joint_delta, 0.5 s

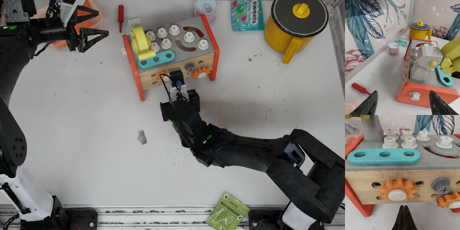R joints 52 105 47 33 34 13, 361 2 114, 90 25 -36, 27 -96 1, 0. L joints 5 113 89 -22 63 38, 490 194 222, 38 -86 -33, -90 -43 8, 70. Camera 12 10 876, 33 -1 -94, 0 -100 1

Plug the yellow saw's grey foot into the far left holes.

R488523539501476489500 L500500500500500500501
